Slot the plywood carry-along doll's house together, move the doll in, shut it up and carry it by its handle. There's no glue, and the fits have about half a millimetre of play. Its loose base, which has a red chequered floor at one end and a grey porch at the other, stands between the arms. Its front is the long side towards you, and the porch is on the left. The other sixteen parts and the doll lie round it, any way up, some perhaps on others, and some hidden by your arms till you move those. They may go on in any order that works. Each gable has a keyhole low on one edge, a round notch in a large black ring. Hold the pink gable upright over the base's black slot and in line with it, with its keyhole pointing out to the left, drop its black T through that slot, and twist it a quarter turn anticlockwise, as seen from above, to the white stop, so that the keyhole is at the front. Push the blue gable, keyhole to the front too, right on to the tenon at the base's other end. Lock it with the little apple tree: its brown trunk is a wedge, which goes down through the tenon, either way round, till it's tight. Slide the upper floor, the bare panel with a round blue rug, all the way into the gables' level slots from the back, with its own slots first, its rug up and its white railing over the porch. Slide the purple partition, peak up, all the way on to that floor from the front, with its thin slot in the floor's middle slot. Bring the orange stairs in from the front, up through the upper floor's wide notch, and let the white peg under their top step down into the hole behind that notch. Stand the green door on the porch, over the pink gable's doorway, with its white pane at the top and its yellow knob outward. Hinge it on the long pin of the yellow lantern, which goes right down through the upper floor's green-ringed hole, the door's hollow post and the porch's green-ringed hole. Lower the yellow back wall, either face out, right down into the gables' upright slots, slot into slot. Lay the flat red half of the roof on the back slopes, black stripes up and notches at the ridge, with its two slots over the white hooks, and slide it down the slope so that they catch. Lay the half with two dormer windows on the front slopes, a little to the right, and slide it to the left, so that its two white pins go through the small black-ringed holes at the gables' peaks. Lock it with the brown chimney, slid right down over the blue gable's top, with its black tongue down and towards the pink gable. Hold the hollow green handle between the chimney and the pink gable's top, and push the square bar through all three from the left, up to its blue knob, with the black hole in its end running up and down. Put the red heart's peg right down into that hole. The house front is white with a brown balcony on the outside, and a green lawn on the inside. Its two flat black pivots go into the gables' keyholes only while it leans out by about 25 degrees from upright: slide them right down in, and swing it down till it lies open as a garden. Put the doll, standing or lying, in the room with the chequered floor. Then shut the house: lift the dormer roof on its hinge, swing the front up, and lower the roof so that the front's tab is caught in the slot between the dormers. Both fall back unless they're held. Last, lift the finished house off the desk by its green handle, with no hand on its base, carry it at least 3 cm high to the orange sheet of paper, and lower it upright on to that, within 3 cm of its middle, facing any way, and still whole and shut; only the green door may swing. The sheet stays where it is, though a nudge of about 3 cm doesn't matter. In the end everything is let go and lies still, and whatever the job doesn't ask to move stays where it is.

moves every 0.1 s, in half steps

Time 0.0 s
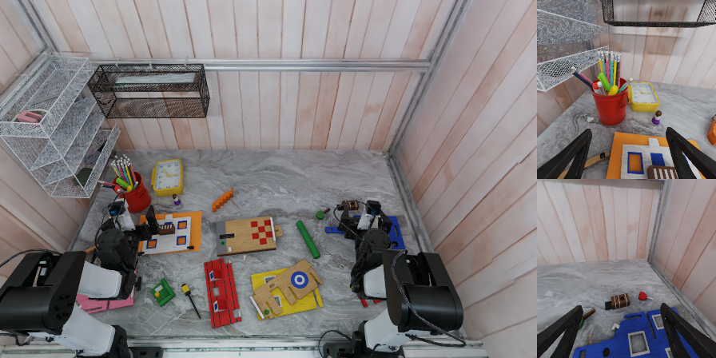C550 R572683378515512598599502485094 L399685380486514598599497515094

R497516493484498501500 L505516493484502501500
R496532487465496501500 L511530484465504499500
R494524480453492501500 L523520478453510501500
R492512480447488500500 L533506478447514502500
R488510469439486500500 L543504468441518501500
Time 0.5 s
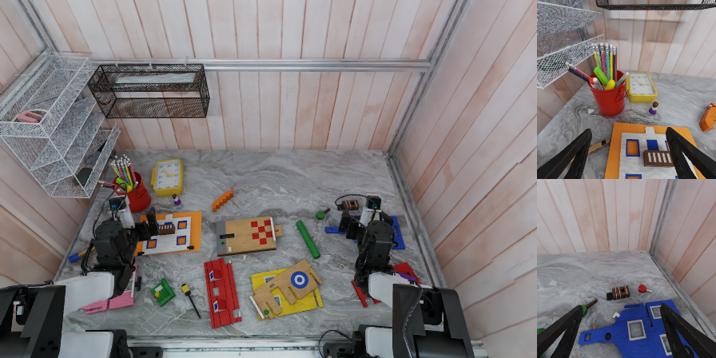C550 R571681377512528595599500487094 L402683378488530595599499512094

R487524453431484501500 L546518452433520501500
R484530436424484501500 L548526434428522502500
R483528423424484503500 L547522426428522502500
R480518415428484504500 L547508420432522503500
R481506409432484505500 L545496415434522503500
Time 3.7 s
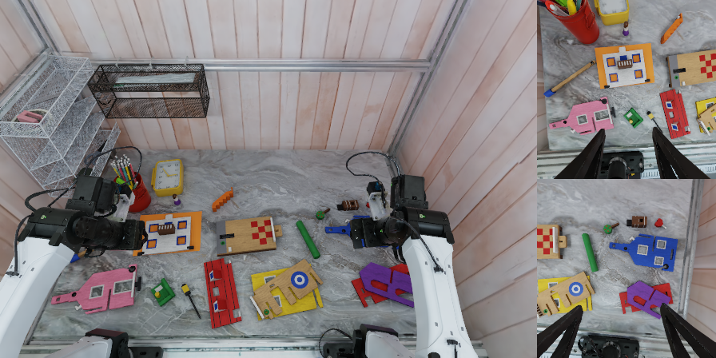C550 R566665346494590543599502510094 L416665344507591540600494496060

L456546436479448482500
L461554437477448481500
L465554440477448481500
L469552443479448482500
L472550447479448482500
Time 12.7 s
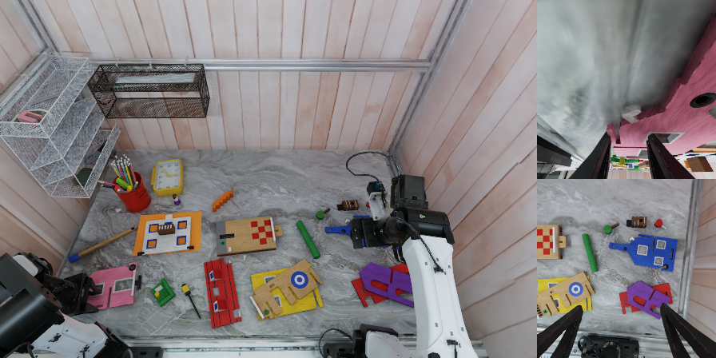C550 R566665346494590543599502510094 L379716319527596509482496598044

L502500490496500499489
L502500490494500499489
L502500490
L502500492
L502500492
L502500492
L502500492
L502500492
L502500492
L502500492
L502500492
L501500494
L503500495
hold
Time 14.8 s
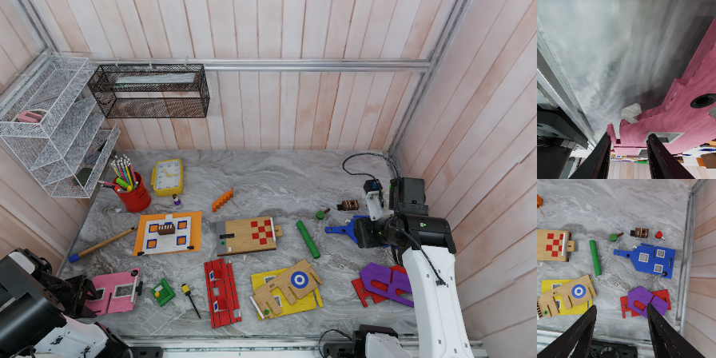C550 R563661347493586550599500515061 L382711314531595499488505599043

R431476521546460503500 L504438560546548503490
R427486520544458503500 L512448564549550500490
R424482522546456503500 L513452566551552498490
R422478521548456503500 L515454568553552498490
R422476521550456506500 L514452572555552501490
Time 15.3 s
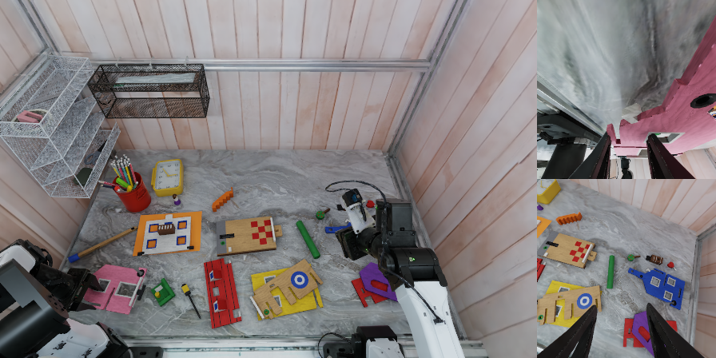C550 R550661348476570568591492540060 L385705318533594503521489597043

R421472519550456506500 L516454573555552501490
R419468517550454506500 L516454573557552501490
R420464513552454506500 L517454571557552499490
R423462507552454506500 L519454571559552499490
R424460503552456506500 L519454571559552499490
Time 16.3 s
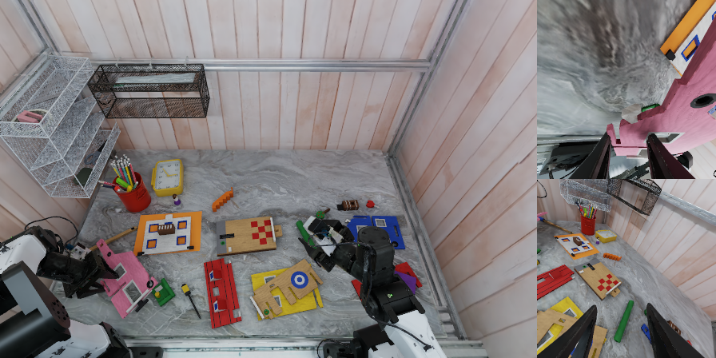C550 R525659347438532572565468569060 L393700328541591511569461562043

R435450479558458505500 L526446583563550500490
R436452475558460505500 L528444585566548499490
R439458478552466506500 L530444585566548499490
R442464482546470505500 L532442588566548499490
R446480493530478504500 L533440590567550499490
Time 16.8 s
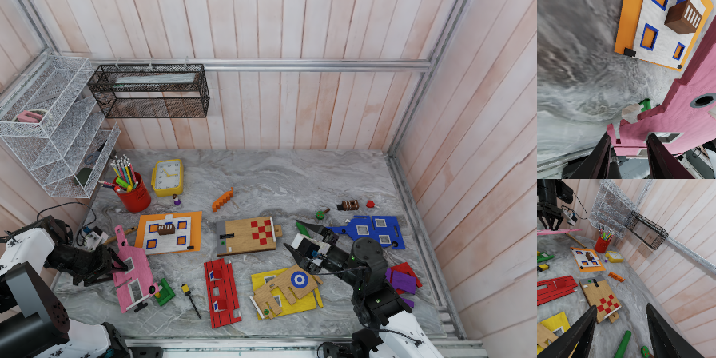C550 R514656343422511562549449571060 L399696334546588514584452527043

R449492500516482501500 L535438591570548498490
R465490499512490502500 L539438589568548495490
R484488501509496504500 L543438590568548495490
R494484501509498504500 L547434591568550495490
R496482501507500504500 L550434589569550493490
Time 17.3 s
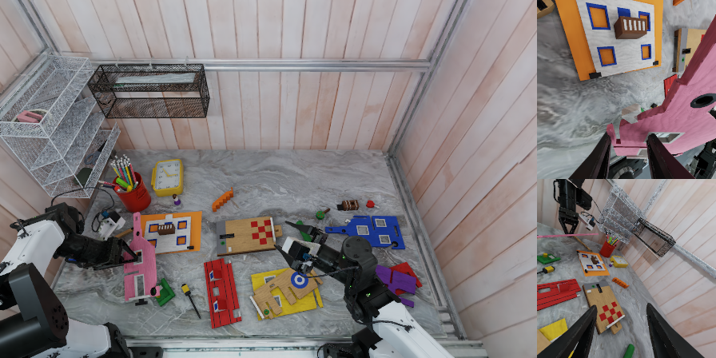C550 R509658343418510557544447572060 L405693341549585517587451495043

R496486499505500503500 L554432588567550491490
R496488499 L558432587567548489490
R498490500 L563430584566550487490
R498494500 L565428582566550487490
R498496500 L570426579566550485490
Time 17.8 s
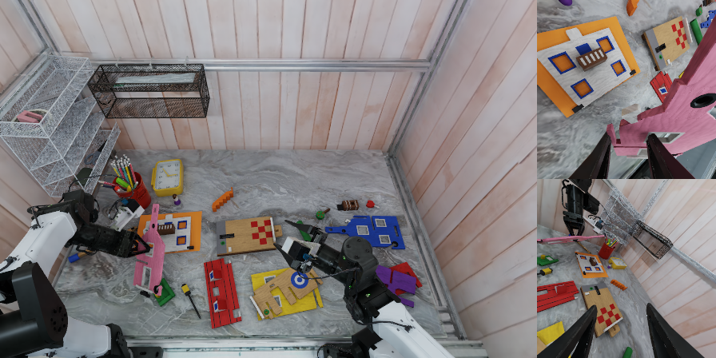C550 R508656343418508557545446571060 L415688349555581518579456457043

L574424578567550483490
L579422573567550481490
L582420571567550481490
L586418568565550478490
L589414565566552476490
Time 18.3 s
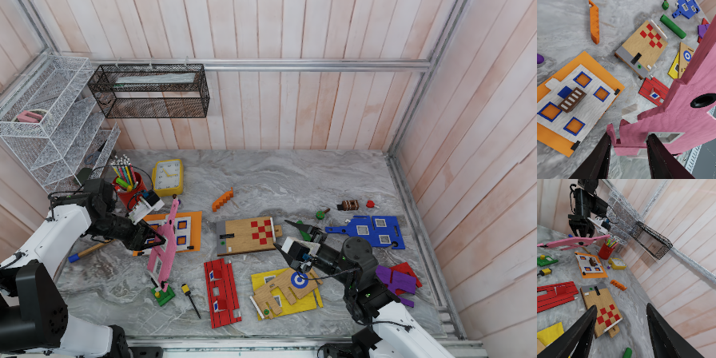C550 R508656343418508557545445571060 L427683354562577517562466429043

L594412561564552474490
L597410554564552474490
L601408548565552472490
L604406543563552470490
L606404539562552467490
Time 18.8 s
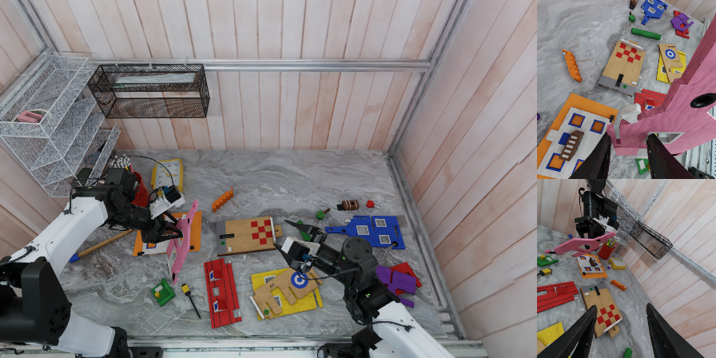C550 R508656343418508557545446571060 L442678358569571513537481409043

L609402534562554465490
L611402526560554465490
L612400520560554463490
L614398512559554461490
L615396506557554458490
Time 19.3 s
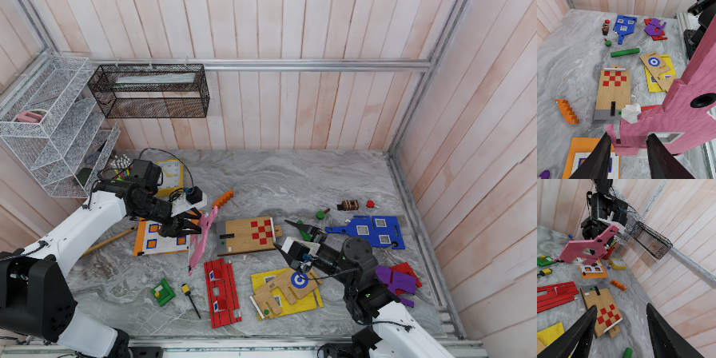C550 R508656343418508557545446571060 L458672358576565505508499400043

L590404510549542461490
L589404503547542460490
L592402498547544458490
L582406500542538461490
L590402489543542458490
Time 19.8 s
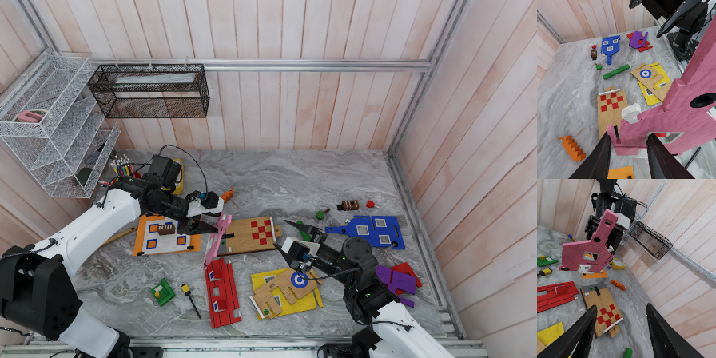C550 R508656343418508557545446571060 L471667355580560498488513402043

L593398484543544458490
L584402486539540459490
L590400479540544455490
L589398473540546453490
L580402475537542456490
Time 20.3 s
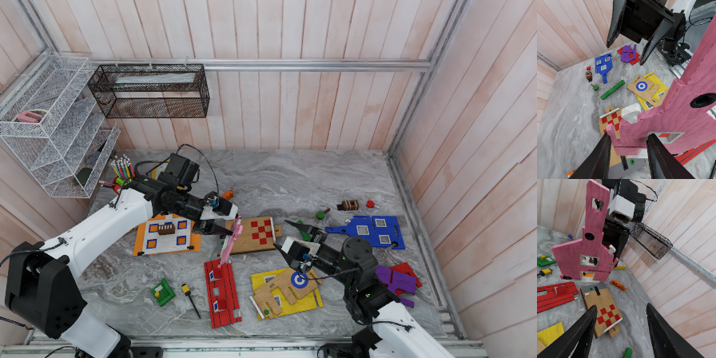C550 R508656343418508557545446571060 L483662350583555489471525408043

L584398466538544454490
L581398461538544452490
L577400462536542454490
L571402463531540455490
L562404467529536457490
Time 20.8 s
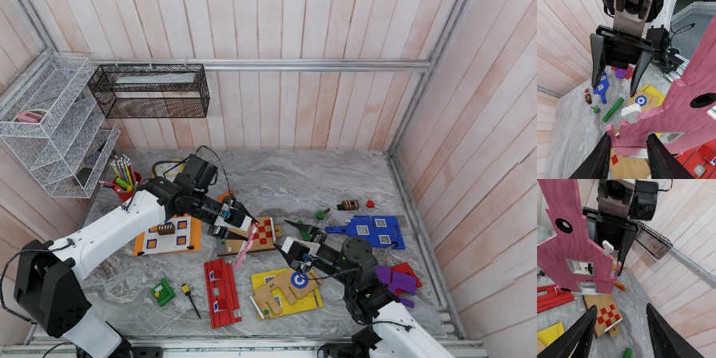C550 R508656343418508557545446571060 L494657343584550480458537417043

L555408470525534456490
L549412471523532458490
L543414476520530459490
L539416477520526461490
L537416479520526461490
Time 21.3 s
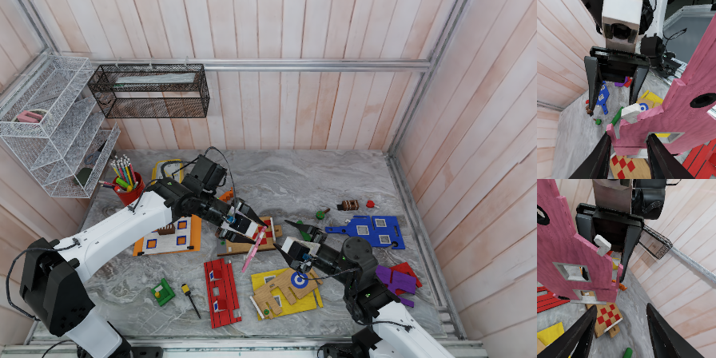C550 R508656343418508557545446571060 L499655340584548475453543423043

L535418476518524463490
L535418476518524463490
L535418476516524462490
L532418482515522464490
L527420487515520464490
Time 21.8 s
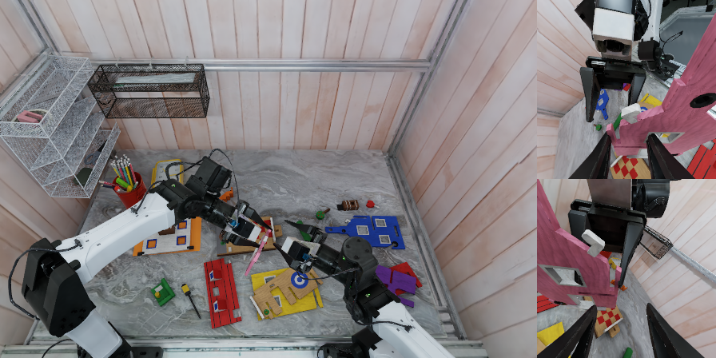C550 R508656343418508557545446571060 L501654338584547473451545425043

L523422488515520464490
L521424488513520466490
L521424488513520466490
L521424488513518466490
L519432487510516469490
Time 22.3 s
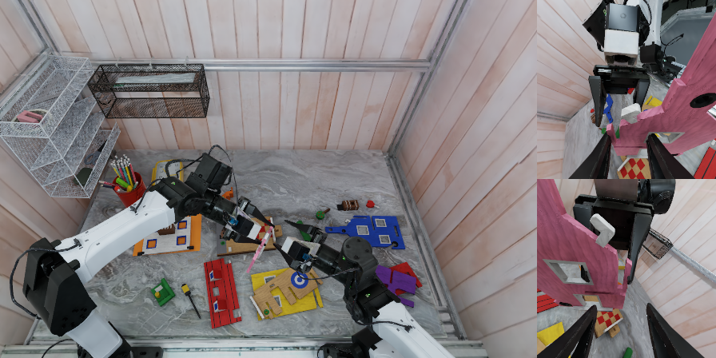C550 R508656343418508557545446571060 L502651338586543472451550428043

L513448486507514475490
L509458485504512480490
L504470489503510486490
L500480490502506492490
L499488494
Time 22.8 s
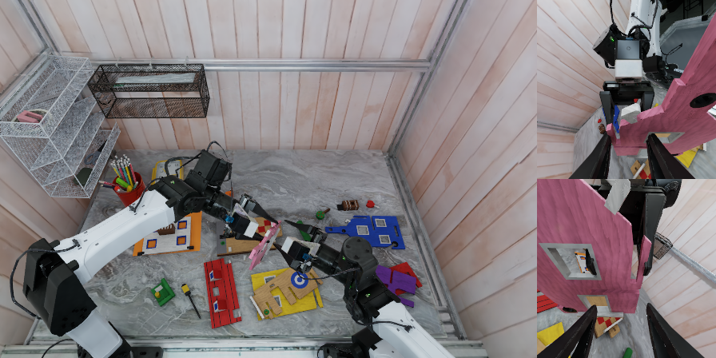C550 R508656343418508557545446571060 L504645337588536468452556432043

L499496496
L498498498
hold
hold
hold
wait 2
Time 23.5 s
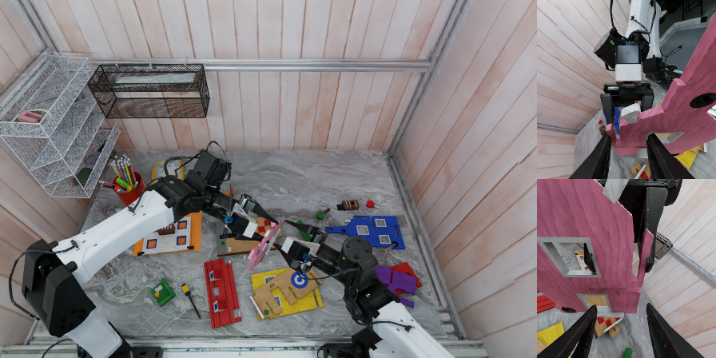C550 R508656343418508557545446571060 L504644336588535468453557433043

hold
L498504502
R501502504502502498500 L498504502
R500502508502506498500 L498504502
R494500511504506499500
R489494514504504501500
R487492516506502501500
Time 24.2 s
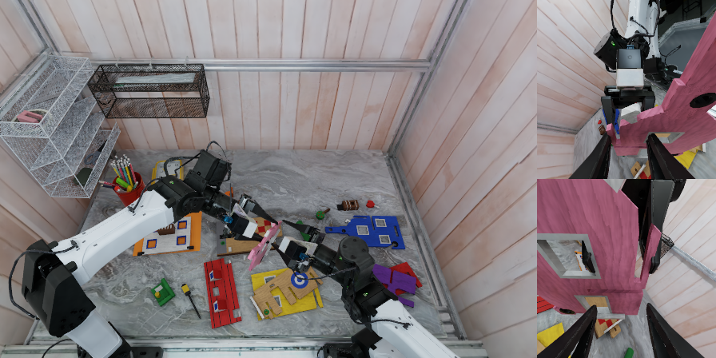C550 R507657344419509558545446571060 L504644336588535468452556432043

R488486518508502502500
R491484513509502504500
R492484509507502504500
R490486508507502504500
R488490510506500501500
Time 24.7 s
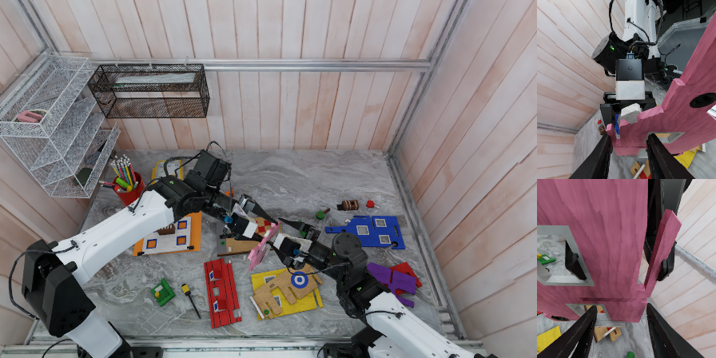C550 R504658346419511558544446572060 L504645336588536468452556432043

R492490509
R497488505506502501500
R500486502507502504500
R502486502505502503500
R502486502505502503500
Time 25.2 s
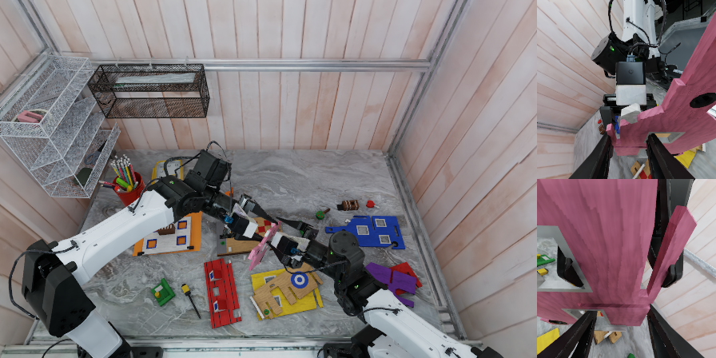C550 R503658347419511558544446572060 L504645336588536468452556432043

R502488502505500503500
R502490502
R502492500
hold
hold
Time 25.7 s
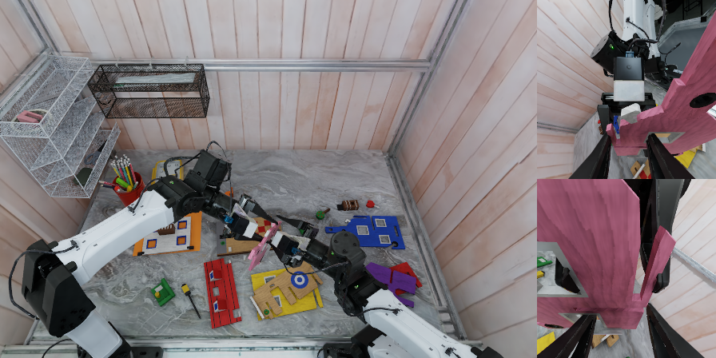C550 R503656347419508558545445570060 L504645336588536468452556432043

hold
R500504500
R500504498
R500504498
R500504498
R500504498
R500504498
R500504500
R500504498498500498472
R500504500498500498472
R500504500498500498485
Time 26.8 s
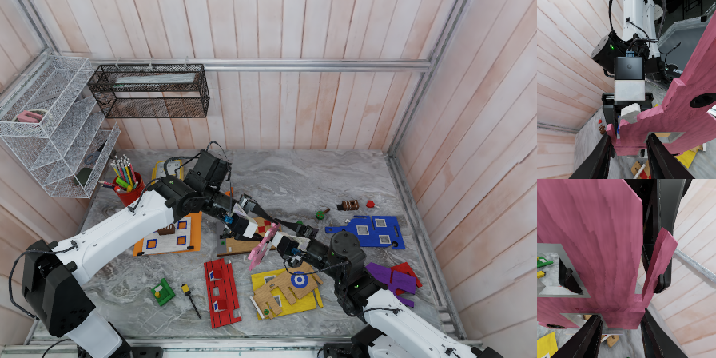C550 R503656347419508558545445571043 L504645336588536468452557433043

R500504500500502498490
R500504500500502498490
R500504500500502498490
R502504502
R502504502
hold
hold
R502504502
hold
R502504502
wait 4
L500500498498500500518
L500500498498500500518
L499502496498502500513
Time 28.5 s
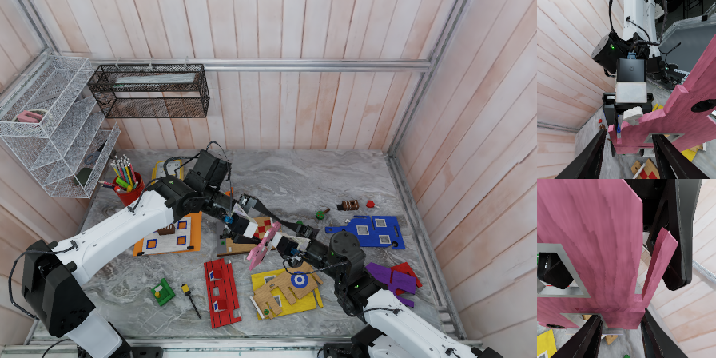C550 R503657347420509559545444570043 L504645336588536469453557433060

L497504493
R500496500 L476500495493504503500
R500496500497500504490 L456496497491504504500
R501494506496504507490 L451466502489502504500
R500492510496508509490 L453432509491498502500
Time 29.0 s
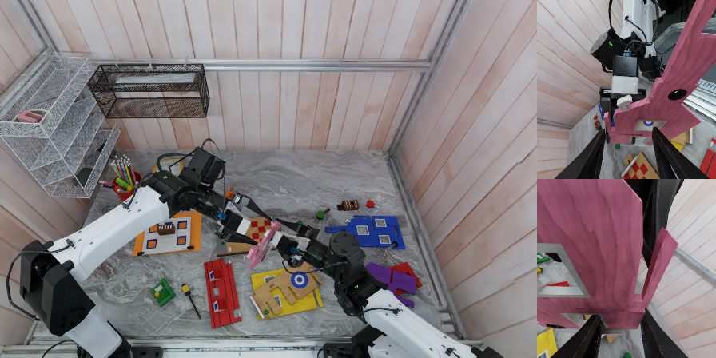C550 R504658348420510560545444570043 L500645337587538468451551430060

R502490511498508510490 L471434502494500501500
R499490516497514514490 L484444519487494506500
R496492520496520520490 L492460539478484510500
R493492523494522521490 L499468555475478511500
R495498526491530525490 L494482572469472514460
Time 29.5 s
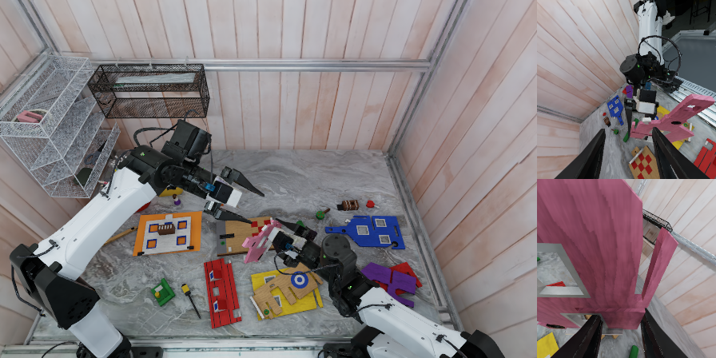C550 R503663351428513568555452568043 L496627342589537473457549424051

R494498529488536528490 L490494584466468518460
R495494526491530527490 L488504579470470517465
R495498527488534528490 L480512582468468518485
R494500529488540532490 L473514582466466518494
R491494523492530529490 L480516571473472515500
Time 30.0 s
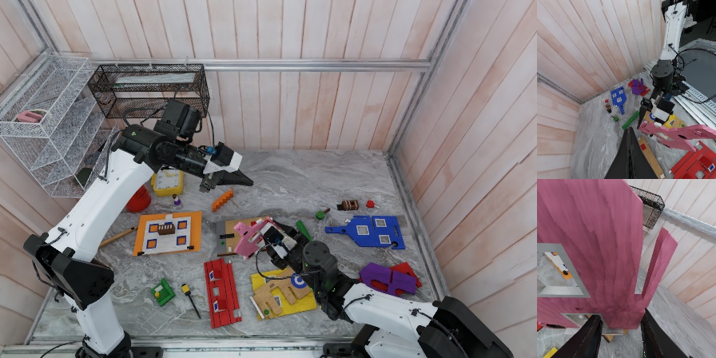C550 R500671354441517579571464561043 L492622356591539484470533411002

R491494527490534531490 L473520576471468515500
R486490530489540535490 L470524580468466516500
R483480523494532531490 L476522569475472513500
R474482529493534533490 L469528575473470513500
R472482537493540535490 L464536579467466512500
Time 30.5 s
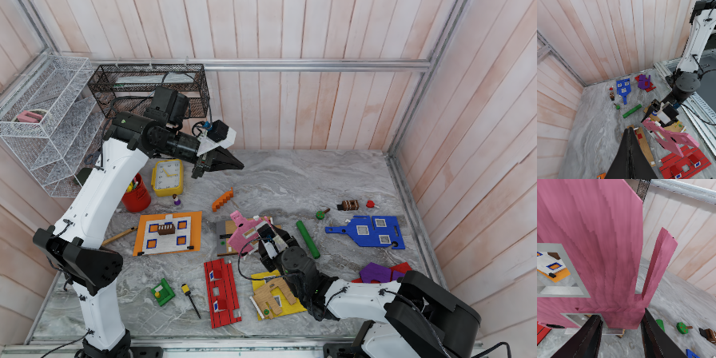C550 R498678357457523587584476548043 L486621366591542495486519403002

R469480533496532532490 L472532570474472509500
R462488535494534531490 L464540577474470509500
R457492542491538533490 L462544580471468511500
R458492539493530527490 L470540571478474508500
R453500540493528525490 L465548573476472507500
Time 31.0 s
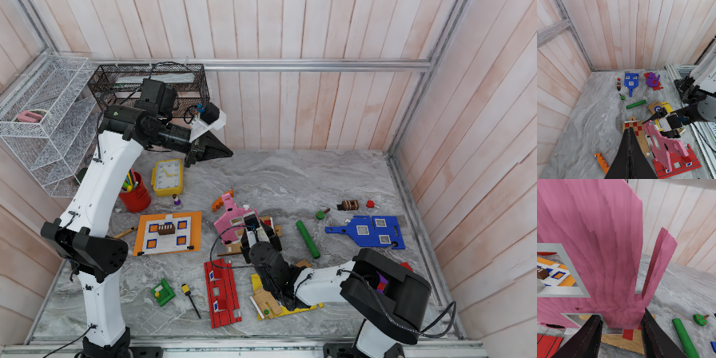C550 R490681363472524593594489532043 L479623378589544505503504400002

R453508544493530523490 L466554571474474507500
R444514548493530523490 L465554575476474507500
R443524540496524522490 L463570584476472507500
R455532532498520518490 L461580586474472507500
R458536526499516516490 L462578580478474508500
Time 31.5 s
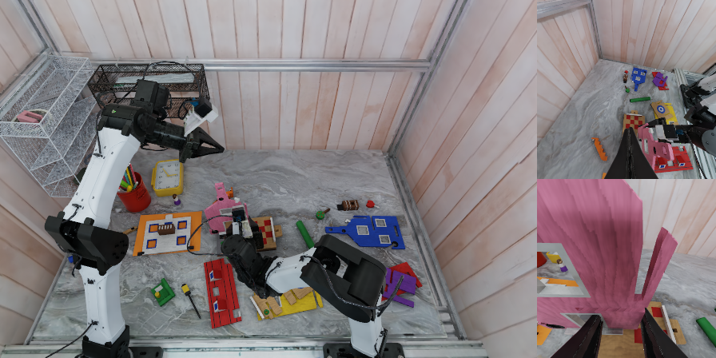C550 R481686370483526595598497518043 L473629387587547511517491402002

R468532516500510512490 L464588580480476506500
R476520509502504511490 L466602579480478506500
R481514504503502507490 L468610577480480506500
R483504505505500507490 L475584564491486504500
R483496505504500509490 L479588555493490505500
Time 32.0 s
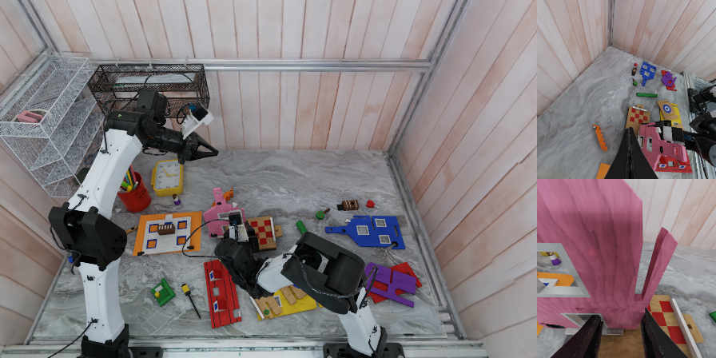C550 R479695372487529595599497514043 L466643397585551516530478407002

R483486505506500509490 L480600547491492504500
R483484505504500509490 L479614545489492506500
R483484505504500509490 L482590539495492505500
R483486505504500509490 L484590531497494504500
R487488504505500507490 L487596522497496504500
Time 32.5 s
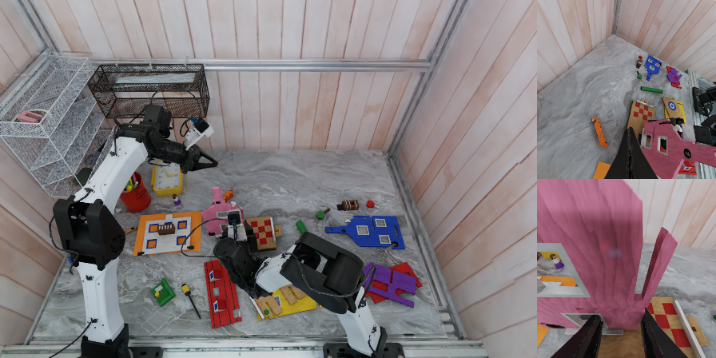C550 R477694372486527595599499514043 L464659399583554513534470411002

R493494503 L485604513497496505500
R498496502 L487572514
L486562507505498503500
L487560502506498501500
L485576491504500503500
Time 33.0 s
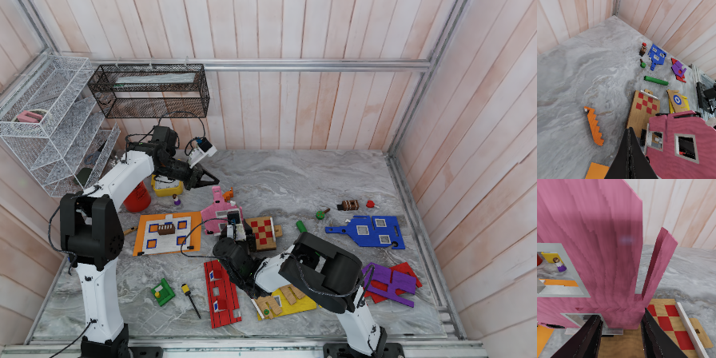C550 R476693373486526596599501514043 L462677396582556510535463414002

L489558496
L489556492506500501500
L488556487508500502500
L488570477504500503500
L489554486
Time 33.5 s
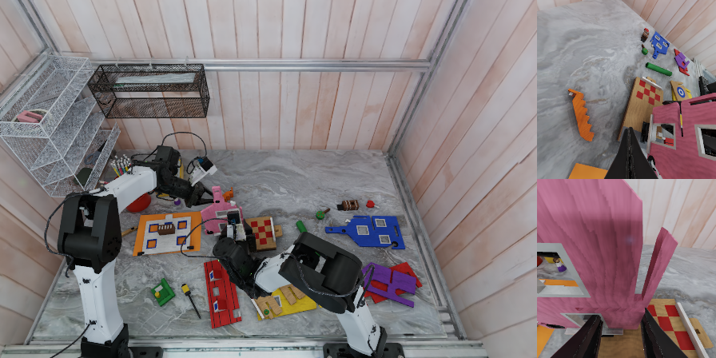C550 R476693373486526596599501514043 L461691390582557506536458417002

L491554484506500501500
L494554480506500501500
L495560473502500502500
L495544485
L502536490506500501500
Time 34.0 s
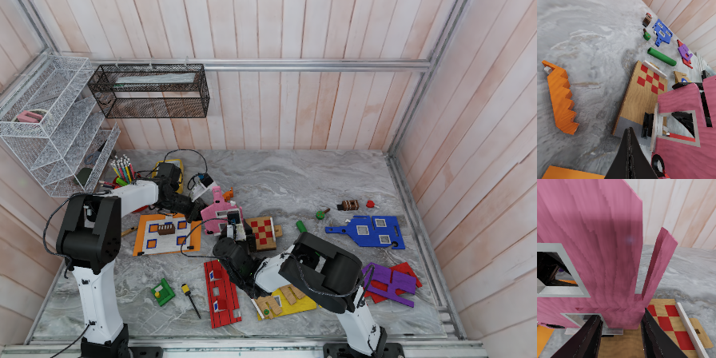C550 R476693373486526596599501514043 L460701383581558504536455418002

L505534495506500501500
L506538489
L505530495504500503500
L509528498
L510526502
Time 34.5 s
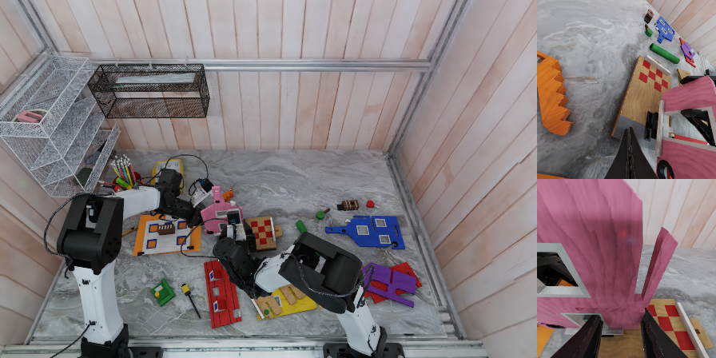C550 R476693373486526596599501514043 L461705382582558505537455419002

L508532500502502502500
L506532499
L503536496
L501542494497502505500
L500548490495502505500
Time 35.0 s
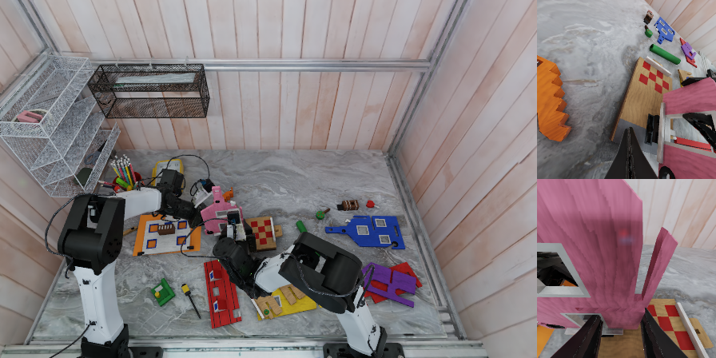C550 R476693373486526596599501514043 L462705382582557506537456418002

L500546492495502505500
L500546492495502505500
L500544492495502505500
L500542492495502505500
L499542494495502505500
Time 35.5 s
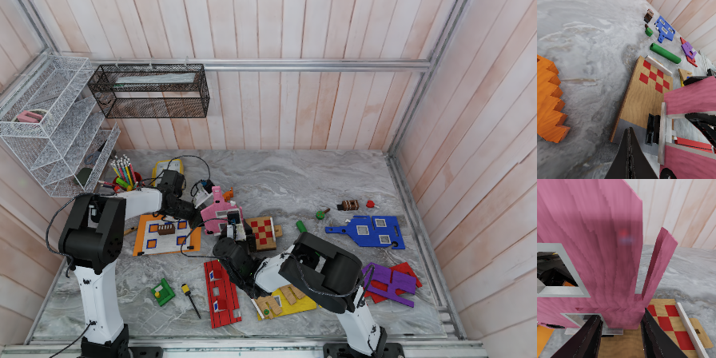C550 R476693373486526596599501514043 L462707382582558505536456418002

L497542493495502505500
L497536493
L499520496
L499516496
L499516496
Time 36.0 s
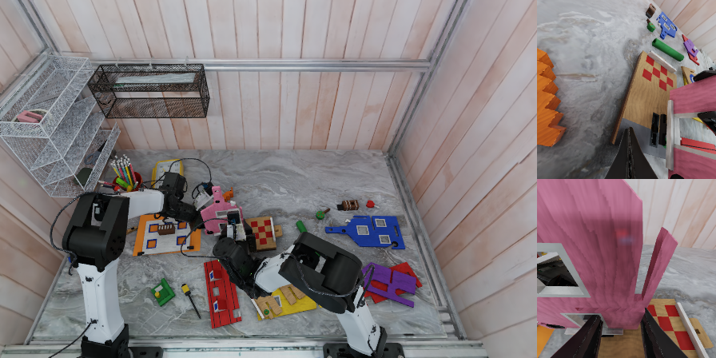C550 R476693373486526596599501514043 L462709381581558504536455419002

L497514495
L497514495
L497514495
L497514495
L497512495
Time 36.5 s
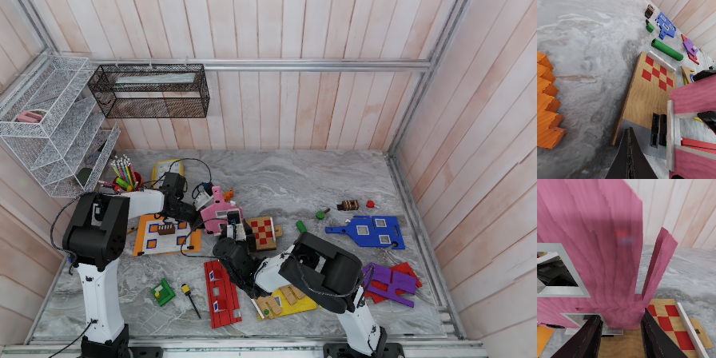C550 R476693373486526596599501514043 L462709381582557504535455418002

L497512495
L497512495
L497512495
L497512495
R498504500 L497512495
R498506500500498502490 L497512495
R498510500 L497512495
R498514500 L497512495
R498512500 L497512495
R498508500 L497512495
L497512495
L497512495
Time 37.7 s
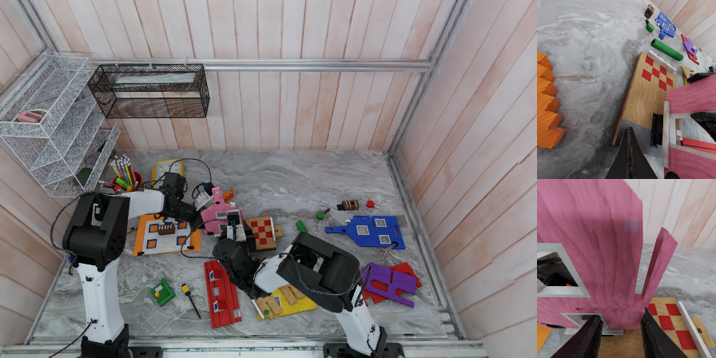C550 R476695373486526596599501514043 L462709381582557504535456418002

L497512495
R500504498 L497512495
R500506498 L497512495
R502506498 L497512495
R502506498 L497512495
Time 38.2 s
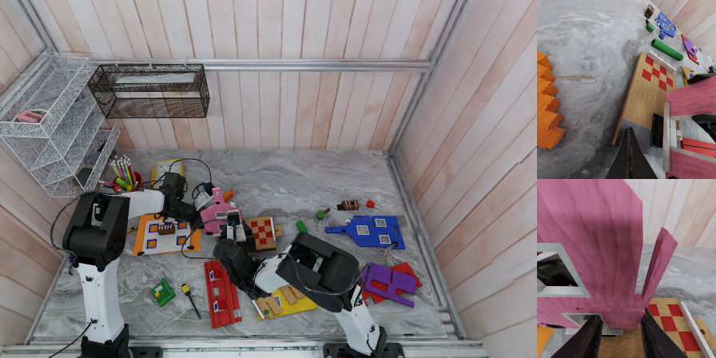C550 R476695373485525596599502515043 L462709381582557504535456418002

R502504498 L497512495
L497512495
L497512495
L497512495
R502502500 L497512495
R502504500 L497512495
R502508500 L497512495
R500510500 L497512495
R500510500 L497512495
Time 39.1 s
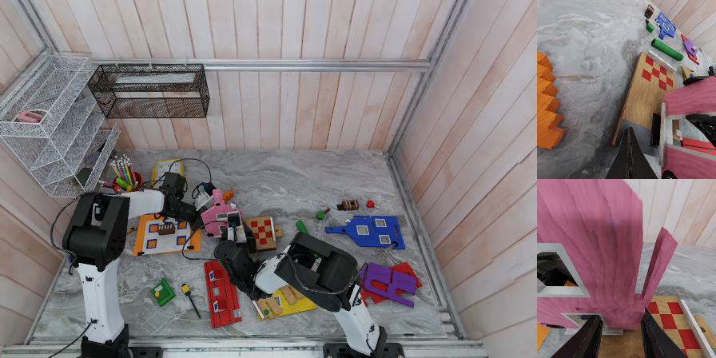C550 R476696372485526595599501515043 L462709381582557504535456418002

R500510500498502500490 L497512495
R502508500 L497512495
R502506500 L497512495
R502506500 L497512495
R502506500 L497512495
R502506500 L497512495
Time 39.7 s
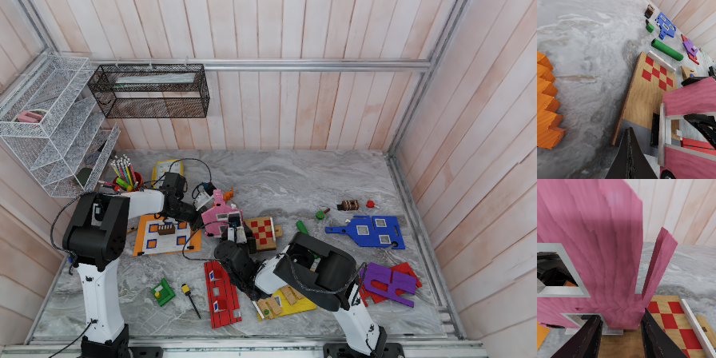C550 R476697372485526595599502515043 L462709381582557504535456418002

R502506500 L497512495
R500506500 L497512495
R500506500 L497512495
R500504500 L497512495
L497512495
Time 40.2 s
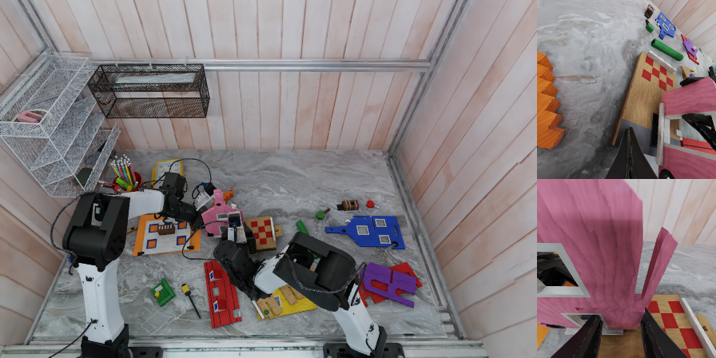C550 R476697372486526595599502514043 L462709381582557504535456418002

L497512495
L497512495
L497512495
R500504500 L497512495
R500508500502500500490 L497512495
R500512500 L497512495
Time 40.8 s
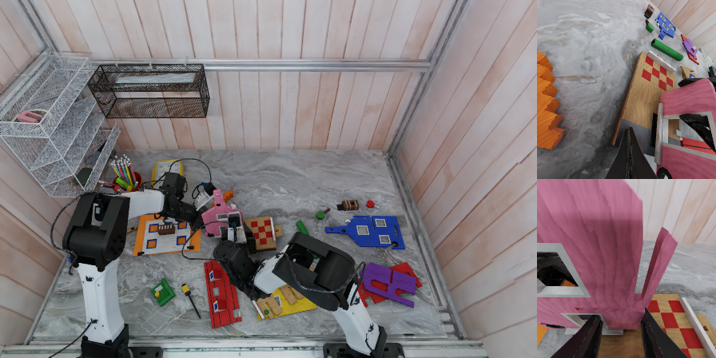C550 R476698373486527595599501514043 L462709381582557504535455418002

R500512500 L497512495
R500508500 L497512495
R500508500502498500490 L497512495
R500504498 L495512495
R502504498 L495512495
